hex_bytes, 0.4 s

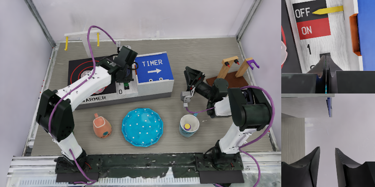R 193 786 583, -76 1 64, 1 -100 3, 25. L -93 785 555, 3 77 64, 100 -2 -2, 0. Camera 938, -3 86 51, 100 3 0

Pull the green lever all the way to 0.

8007FA800807800808B8C7F280C7F37F18027F0FFF
